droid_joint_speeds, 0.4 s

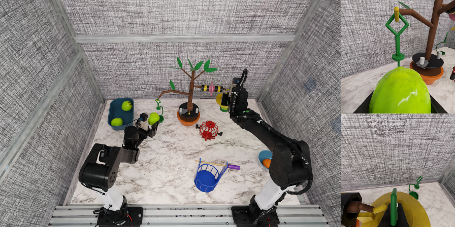R joints 12 99 77 3 19 5, 532 -246 272, 95 -13 -30, -13 -99 2, 8. L joints -10 98 33 63 18 2, 430 172 174, 88 -48 -4, -48 -88 -2, 61. Camera -123 70 887, 64 0 -77, 0 -100 -1

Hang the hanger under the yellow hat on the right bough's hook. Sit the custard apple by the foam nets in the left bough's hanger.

[0.09, 0.00, 0.01, -0.02, 0.09, 0.03, 0.99, -0.05, 0.17, 0.22, -0.05, -0.04, -0.01, 0.42]
